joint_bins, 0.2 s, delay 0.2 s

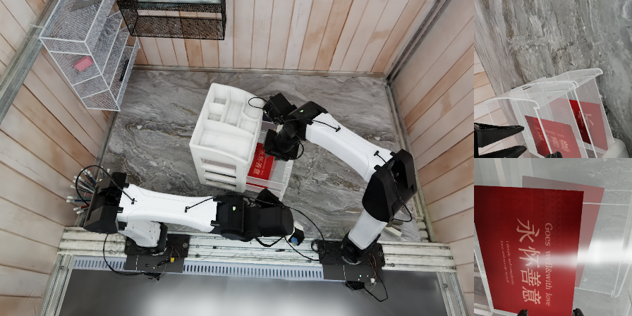R joints 41 100 87 -65 -8 54, 264 -47 139, 6 24 -97, -21 -95 -25, 28. L joints -90 83 65 -40 -36 48, 98 -49 178, 58 -44 -68, -53 42 -73, 0. Camera -166 42 934, 47 2 -88, 4 -100 0

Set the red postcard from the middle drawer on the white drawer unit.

128 128 128 128 128 128 78 128 128 128 128 128 128 0
